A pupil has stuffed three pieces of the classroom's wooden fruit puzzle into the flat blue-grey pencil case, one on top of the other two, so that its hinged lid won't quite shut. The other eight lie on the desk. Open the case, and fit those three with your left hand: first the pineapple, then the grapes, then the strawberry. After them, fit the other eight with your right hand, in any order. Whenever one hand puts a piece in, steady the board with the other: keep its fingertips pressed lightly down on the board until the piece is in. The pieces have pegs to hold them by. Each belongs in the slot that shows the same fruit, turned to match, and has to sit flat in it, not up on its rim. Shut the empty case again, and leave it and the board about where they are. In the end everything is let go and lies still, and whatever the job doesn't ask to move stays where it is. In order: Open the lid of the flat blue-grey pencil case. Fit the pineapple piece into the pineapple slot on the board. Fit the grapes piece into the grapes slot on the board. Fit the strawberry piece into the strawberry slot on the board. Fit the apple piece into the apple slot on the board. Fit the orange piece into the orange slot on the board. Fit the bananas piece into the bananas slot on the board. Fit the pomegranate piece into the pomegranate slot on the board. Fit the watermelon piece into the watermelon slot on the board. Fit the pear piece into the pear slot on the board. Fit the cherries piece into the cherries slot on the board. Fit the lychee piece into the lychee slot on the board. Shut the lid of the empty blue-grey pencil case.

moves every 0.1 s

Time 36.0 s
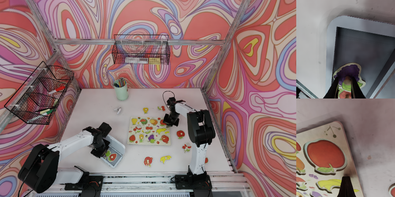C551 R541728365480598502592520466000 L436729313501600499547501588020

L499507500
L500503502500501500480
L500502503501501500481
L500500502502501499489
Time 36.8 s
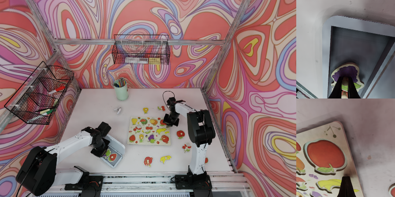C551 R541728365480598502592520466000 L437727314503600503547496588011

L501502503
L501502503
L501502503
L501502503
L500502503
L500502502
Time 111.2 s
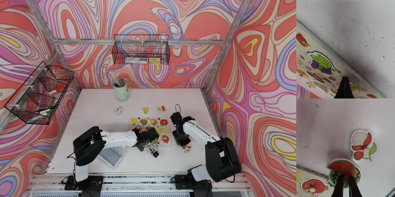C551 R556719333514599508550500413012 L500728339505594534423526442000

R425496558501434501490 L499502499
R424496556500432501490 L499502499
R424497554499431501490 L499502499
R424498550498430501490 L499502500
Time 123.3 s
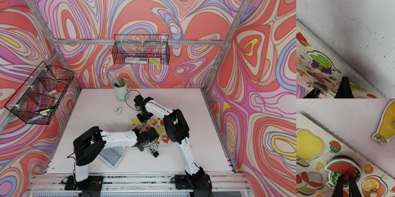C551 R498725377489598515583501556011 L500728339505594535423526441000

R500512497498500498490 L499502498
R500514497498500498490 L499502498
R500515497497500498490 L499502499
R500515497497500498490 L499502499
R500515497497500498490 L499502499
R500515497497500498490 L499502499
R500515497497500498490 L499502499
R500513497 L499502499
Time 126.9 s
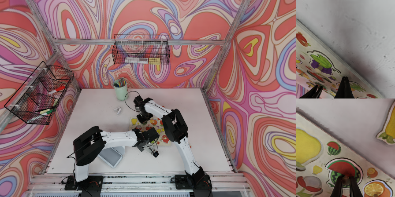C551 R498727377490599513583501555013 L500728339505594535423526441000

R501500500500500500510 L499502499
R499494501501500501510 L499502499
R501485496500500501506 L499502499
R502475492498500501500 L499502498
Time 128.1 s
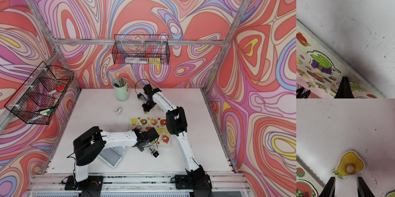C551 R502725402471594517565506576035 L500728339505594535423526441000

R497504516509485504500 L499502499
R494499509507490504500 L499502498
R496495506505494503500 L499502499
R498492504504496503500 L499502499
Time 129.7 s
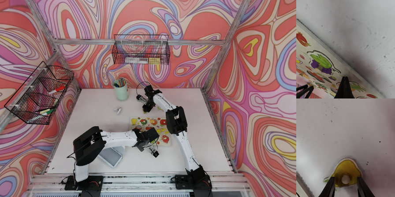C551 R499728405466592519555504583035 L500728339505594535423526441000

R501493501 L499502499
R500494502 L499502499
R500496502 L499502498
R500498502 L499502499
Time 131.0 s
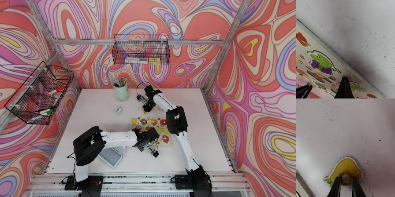C551 R500728404466592519555504583018 L500728339505594535423526441000

R499529496496500498500 L499502499
R499529496496500498500 L499502499
R499521497497500498482 L499502498
R498512499499500499482 L499502498
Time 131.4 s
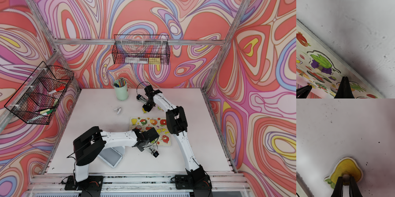C551 R499727405465592519555504583012 L500728339505594535423526441000

R499487499501500500489 L499502498
R500462500503501501489 L499502499
R492441501508501503489 L499502499
R484419503514502506490 L499502499
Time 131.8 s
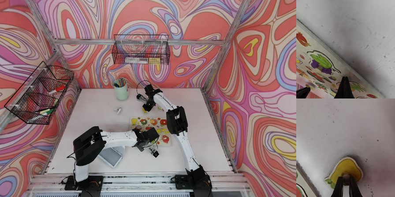C551 R500723404465591520556503583012 L500728339505594535423526441000

R469431486514502506490 L499502499
R455455465510503505490 L499502498
R447494441502502503490 L499502498
R445521432496503501490 L499502498
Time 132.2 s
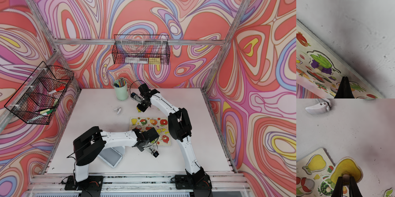C551 R487710391461589525555501584012 L500728339505594535423526441000

R459531449496504500490 L499502499
R473528469498506500490 L499502499
R486517491502506501490 L499502499
R496513504503506501490 L499502499
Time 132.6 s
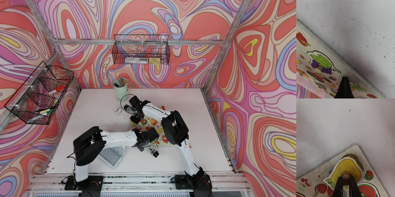C551 R479722376464591518556506583012 L500728339505594535423526441000

R497506507503504501490 L499502499
R497502507503503501490 L499502498
R497501506503502500490 L499502498
R498502505 L499502499
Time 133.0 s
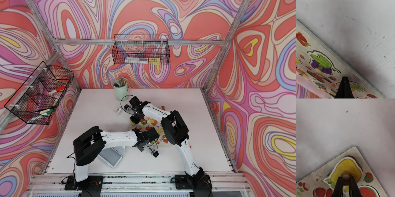C551 R479723377463591520557505582012 L500728339505594535423526441000

R499502504 L499502499
R499502504 L499502499
R499502503 L499502498
R500502502 L499502498
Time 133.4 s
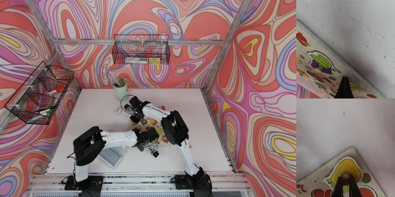C551 R479722378463590522558504581012 L500728339505594535423526441000

R500503501 L499502498
R500503500 L499502499
R500503500 L499502499
R500503499 L499502499
R500503499 L499502499
R500503499 L499502499
R500503499 L499502498
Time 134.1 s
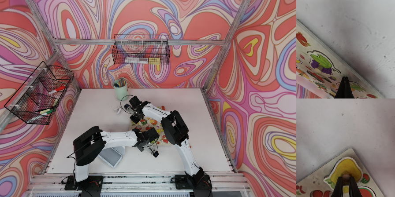C551 R479723379464590523559503581012 L500728339505594535423526441000

R500503499 L499502498
R500502499 L499502498
L499502499
L499502499
L499502499
R501503497498500499490 L499502499
R503506495497501498490 L499502498
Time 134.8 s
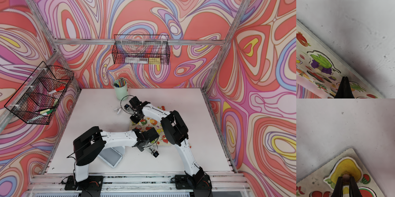C551 R479723379464591523559503581012 L500728339505594535423526441000

R503506495497501498490 L500502498
R502505495497500498490 L499502498
R502503496 L499502499
R501502496 L499502499
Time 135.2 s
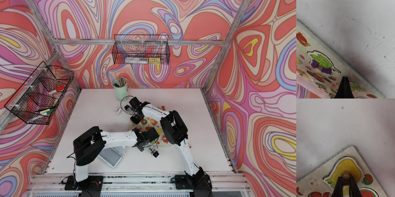C551 R480725378465591521559504581012 L500728339505594535423526441000

R501504496 L499502499
R501507496498500499490 L499502499
R502508496 L499502499
R502509496498500498490 L499502499
R501508496 L499502498
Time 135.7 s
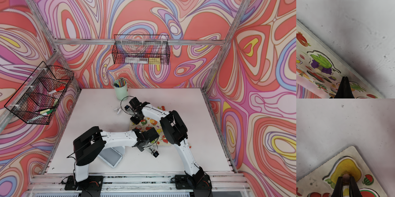C551 R480726378466592521559504580012 L500728339505594535423526441000

R501507496 L499502498
R502508496 L499502498
R502508496 L499502499
R501508496 L499502499
R502507496 L499502499
R502507496 L499502498
R501507496 L499502499
R502507496 L499502499
R499496498500500500490 L499502499
R497485500502500502490 L499502498
R499491500501500501514 L500502498
R501498500 L499502498
R499498498500500500500 L499502499
R496497496500500500488 L499502499
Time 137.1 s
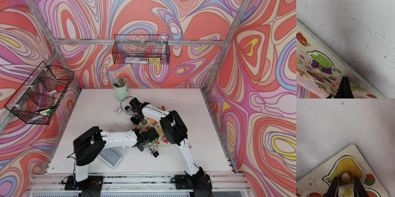C551 R480727377466592520559504580022 L500728339505594535423526441000

R495496496500500501488 L499502499
R496496497500500500493 L499502499
R500495501 L499502499
R502495503 L499502498
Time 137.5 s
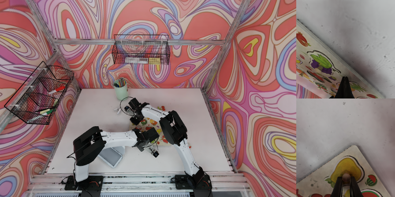C551 R479727377466592521560504580014 L500728339505594535423526441000

R503501503 L500502498
R503507502499500499500 L499502498
R503507501 L499502499
R503507502 L499502499
R504507502 L499502499
R504507502 L499502498
R503507502 L499502498
R503507501 L499502499
R503507501 L499502499
R503506502 L499502499
R501499501500500500509 L499502498
R499493501501500501509 L499502498
R501480497500500501506 L499502498
R503468493 L499502499
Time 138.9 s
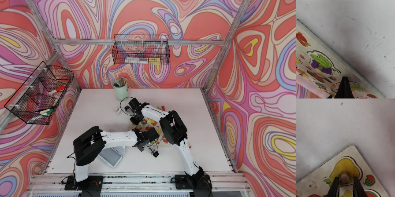C551 R480727377467592521561503580022 L500728339505594535423526441000

R509458497499500501500 L499502499
R515448503500501501500 L499502499
R533455518500504500514 L499502498
R548463533500506500514 L499502498
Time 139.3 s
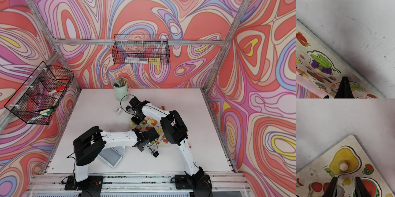C551 R485725377472595516562505578032 L500728339505594535423526441000

R569469545500508499507 L499502498
R580473549499509498500 L499502499
R579476549499507498500 L499502499
R575480548499506498500 L499502499
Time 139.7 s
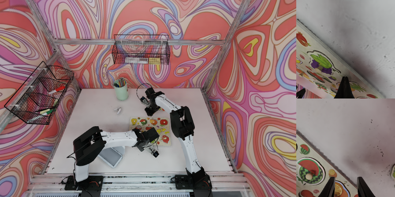C551 R511721393478596518573504568036 L500728339505594535423526441000

R566488546500504499500 L499502498
R560492545502503500500 L499502498
R541500532502501501500 L499502498
R525505521 L499502499
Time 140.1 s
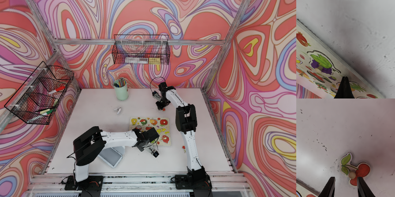C551 R531725407482597519578502562036 L500728339505594535423526441000

R510504509501498502500 L499502499
R499500504502497503500 L499502499
R497493505503497503500 L499502498
R498491505504498503500 L500502498
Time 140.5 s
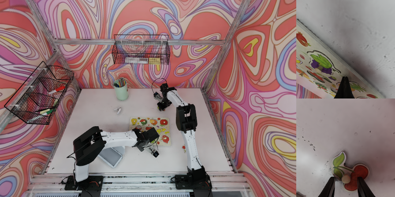C551 R533728407482597518578503563036 L500728339505594535423526441000

R498491504503498503500 L499502498
R499491503503498502500 L499502499
R499490503503498502500 L499502499
R499491503502498502500 L499502499
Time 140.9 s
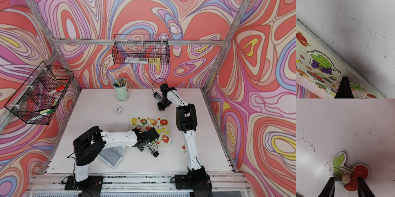C551 R532729408482597518578503563036 L500728339505594535423526441000

R499491503502499502500 L499502498
R499491502502499502500 L499502498
R499491502 L499502499
R500491502 L499502499
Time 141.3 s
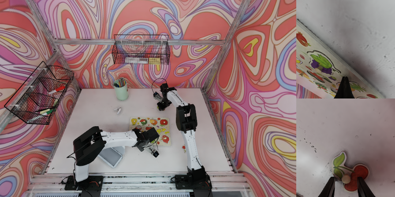C551 R532728408481596519577503564036 L500728339505594535423526441000

R500491501 L499502499
R500491501 L499502498
R500492501 L499502498
R500492501 L499502498
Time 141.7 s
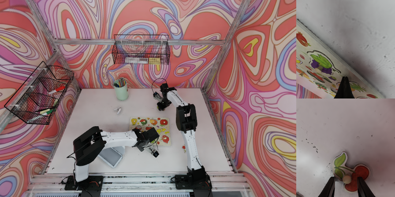C551 R532728408480596518576504564036 L500728339505594535423526441000

R500492501 L499502499
R500492501 L499502499
R501494501 L499502499
R501496500 L499502498
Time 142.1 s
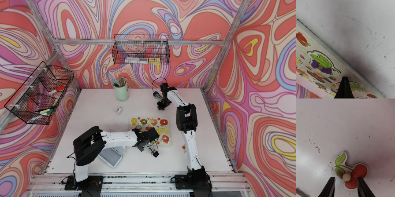C551 R531726408479596520576503564036 L500728339505594535423526441000

L499502498
L499502498
L499502499
L499502499
L499502498
L499502498
R500502502501500500489 L499502498
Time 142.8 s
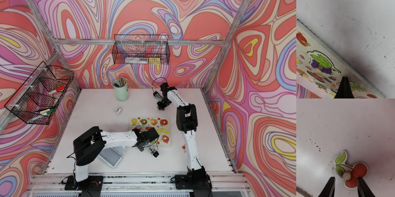C551 R531726408479596519576503564033 L500728339505594535423526441000

R499504504501500500489 L499502499
R500519500498500499489 L499502499
R501534497495500499495 L499502499
R501533497495500499494 L499502498
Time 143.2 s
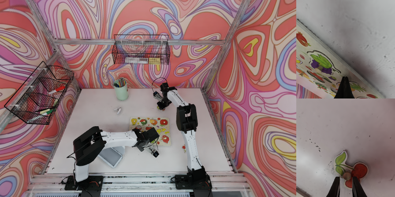C551 R531727408479596519576504564020 L500728339505594535423526441000

R501532497495500499500 L499502498
R501529498495500499500 L499502498
R500526498496500499500 L499502498
R500526498496500499500 L499502498
R500525498496500499500 L499502499
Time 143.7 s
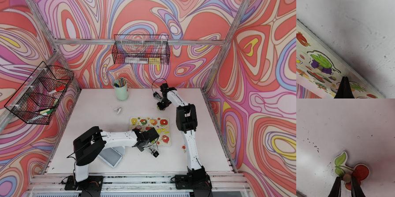C551 R531728408479596518576504564017 L500728339505594535423526441000

R500517500498500499483 L499502499
R500510502499500500483 L499502499
R500485500501500501489 L499502498
R499460500504500502489 L499502498
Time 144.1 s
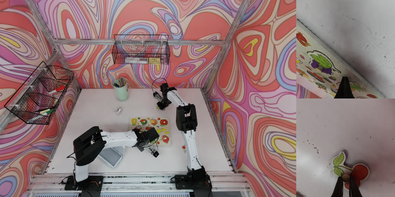C551 R531728408479596519576504564012 L500728339505594535423526441000

R491442495507493503489 L499502499
R482425492512485505490 L499502499
R471435469512467504490 L499502499
R461457444509451503490 L499502498
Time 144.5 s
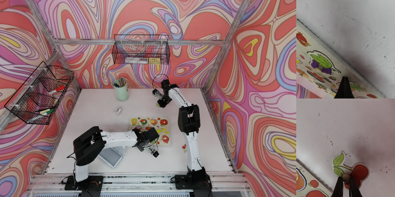C551 R529714403475595521566501575012 L500728339505594535423526441000

R454488416503437499490 L499502498
R450506408500430498490 L499502498
R452508412501428499490 L499502499
R455502420504428501490 L499502499
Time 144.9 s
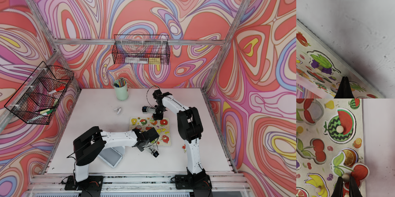C551 R514719373473596496506506600012 L500728339505594535423526441000

R465502439505441503490 L499502498
R474507454504453504490 L499502498
R486509475503471504490 L499502498
R494508487502483503490 L499502499
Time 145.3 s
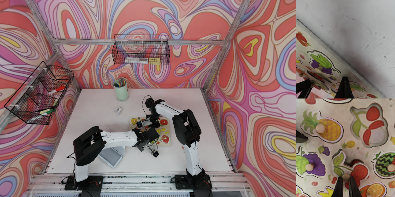C551 R506724358476596486462504592012 L500728339505594535423526441000

R497502495501492503490 L499502499
R497498498501496503490 L499502499
R498497497500497502490 L499502498
R498497496 L499502498
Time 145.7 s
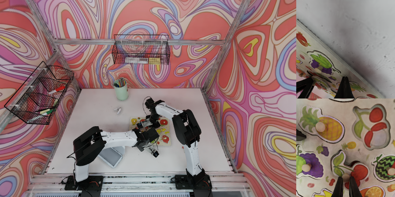C551 R506725359475596487458502591012 L500728339505594535423526441000

R499497495 L499502498
R499497495 L499502498
R499497495 L499502498
R500497496 L499502499
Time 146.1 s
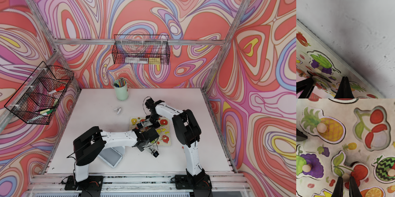C551 R505725358475596486457502590012 L500728339505594535423526441000

R500497496 L499502499
R500497497 L499502499
R501497498 L499502498
R500497499 L499502498
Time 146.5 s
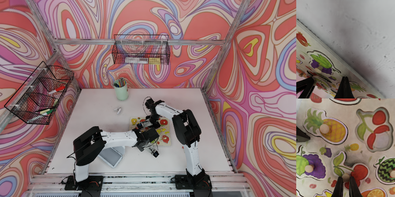C551 R506725358475595485457503590012 L500728339505594535423526441000

R500497500 L499502498
R500497500 L499502499
R499497501 L499502499
R499498501 L499502499
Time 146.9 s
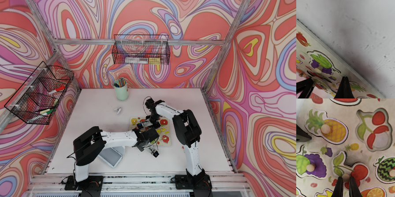C551 R506724358474595485457503590012 L500728339505594535423526441000

L499502498
L499502498
L499502498
R502502503500503500490 L499502499
R504505505499506500490 L499502498
R504505505499506499490 L499502498
R503506504499505499490 L499502498
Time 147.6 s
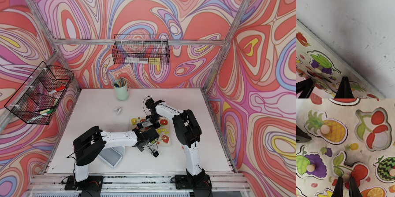C551 R506724358474595485458503591012 L500728339505594535423526441000

R503506504499504500490 L499502499
R503507504499503500490 L499502499
R503510503498503499490 L499502498
R503513502498503499490 L499502498
R503514501497503498490 L499502498
R503515501497502498490 L499502499
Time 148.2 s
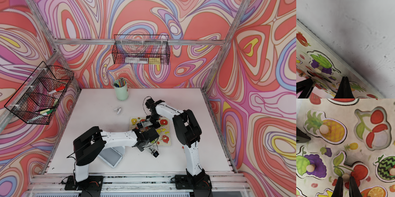C551 R506724358474595485459503591012 L500728339505594535423526441000

R504515501497502498490 L499502499
R503515501497502498490 L499502499
R503515501497502498490 L499502498
R503515501497502498490 L499502498
R503515501497502498490 L499502498
R503513502498502499490 L499502499
R502507503 L499502498
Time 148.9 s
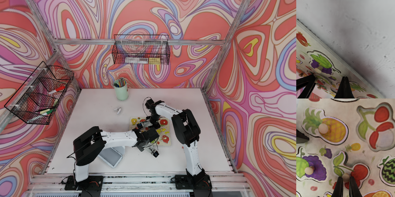C551 R506726357475595483460506592012 L500728339505594535423526441000

R502507503 L499502498
R502507502 L499502498
R502506502 L499502499
R503506501 L499502499
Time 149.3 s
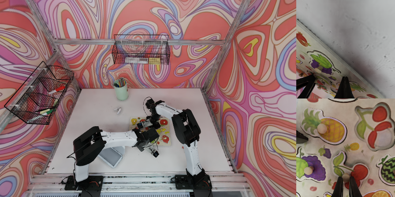C551 R506726358474595483461506592012 L500728339505594535423526441000

R503506500 L499502499
R503506500 L499502498
R502499503501500500490 L500502498
R502491505503501501490 L499502498
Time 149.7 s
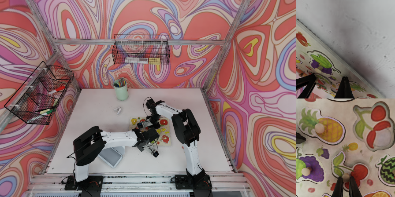C551 R506727358473595483462505592012 L500728339505594535423526441000

R503494504502500500490 L499502499
R503499502 L499502499
R502499501 L499502499
R502499501 L499502498
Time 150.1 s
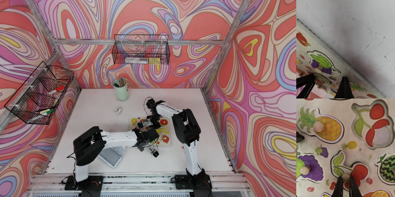C551 R506727359472595483462505592012 L500728339505594535423526441000

R502498500 L499502499
R502498500 L500502499
R501497499501499499514 L499501499
R500496499 L500502498
R499496501502499499500 L500502499
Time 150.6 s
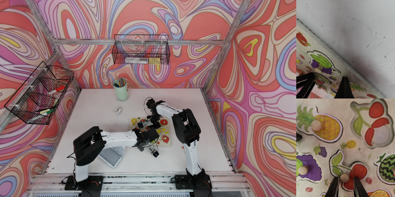C551 R506727359473595484462504593024 L500728339505594535423526441000

R498496503502500500488 L500501499
R498496503502500501488
R498496504502500501493
R497496501502499501500
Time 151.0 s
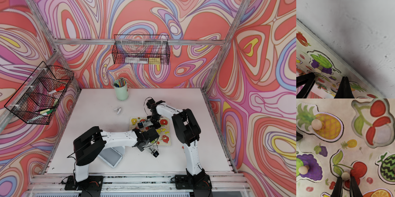C551 R507727359473595484462505593013 L500728340505593535423526441000

R498496497500499500500
R499500496499499499500
R499505495498499499500
R499504496
R499504497
R499504496
R499504496
R499504496
R499504496
R500504497
R500504497
R500500499500500500510
R500497501501500501510
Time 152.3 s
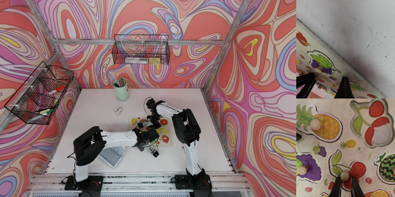C551 R506727360473595485462504593020 L500728340505593535423526441000

R502485497500500500506
R504473492
R510460496502501499500
R515448502505503500500
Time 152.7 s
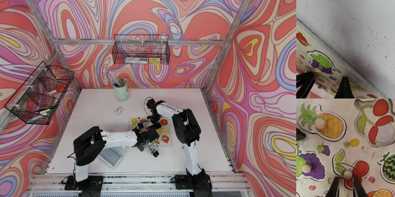C551 R508726358475595483463506593022 L500728340505593535423526441000

R531448505509507501513
R546454507511511501513
R569468494509513498507
R581481483507514496500
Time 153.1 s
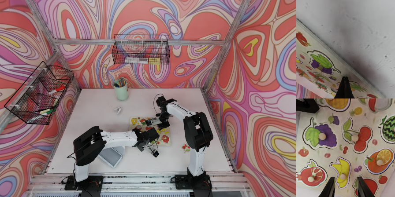C551 R525718357475596491475503597035 L500728340505593535423526441000

R584486471506513495500
R581485464506512495500
R572485458507510496500
R567488453507510495500
